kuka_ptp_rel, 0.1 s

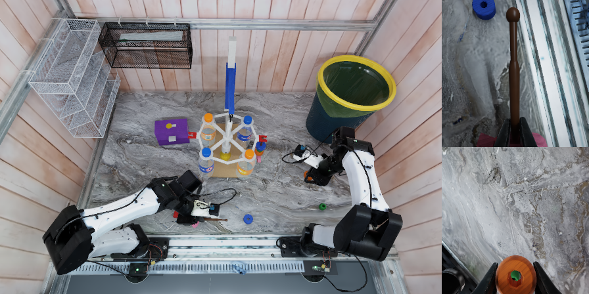R joints -14 76 61 -74 -16 -65, 219 -312 133, 9 27 -96, 79 -61 -10, 33. L joints -50 68 37 -43 25 46, 87 84 68, -16 -47 -87, -98 20 7, 8. Camera -130 20 947, 50 -1 -86, -1 -100 1

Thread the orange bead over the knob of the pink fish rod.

R: PTP_REL {A1 2.14, A2 -2.16, A3 -1.57, A4 0.51, A5 -1.94, A6 1.22}
R: GRIP(0.0)
L: PTP_REL {A1 1.00, A2 -0.45, A3 -0.81, A4 1.36, A5 1.64, A6 -0.10}
L: GRIP(0.0)
